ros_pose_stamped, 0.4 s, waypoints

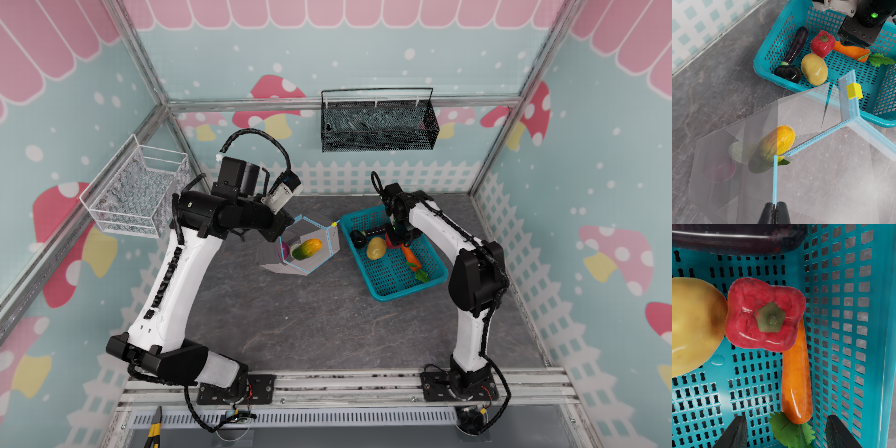R 412 -197 127, 27 -21 -94, 23 -93 27, 45. L 303 143 358, 48 -49 -73, -74 -67 -4, 1. Camera -132 34 876, 63 -1 -77, -1 -100 0
right_pose: {position: {x: 0.4122, y: -0.1966, z: 0.1268}, orientation: {x: 0.976, y: 0.132, z: 0.120, w: 0.124}}
right_gripper: {position: 0.0453}
left_pose: {position: {x: 0.3028, y: 0.1427, z: 0.3581}, orientation: {x: 0.845, y: -0.386, z: 0.346, w: 0.132}}
left_gripper: {position: 0.0007}

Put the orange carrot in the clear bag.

right_pose: {position: {x: 0.4274, y: -0.2188, z: 0.0568}, orientation: {x: 0.975, y: 0.133, z: 0.132, w: 0.121}}
right_gripper: {position: 0.0446}
left_pose: {position: {x: 0.3027, y: 0.1428, z: 0.3580}, orientation: {x: 0.845, y: -0.386, z: 0.345, w: 0.132}}
left_gripper: {position: 0.0000}
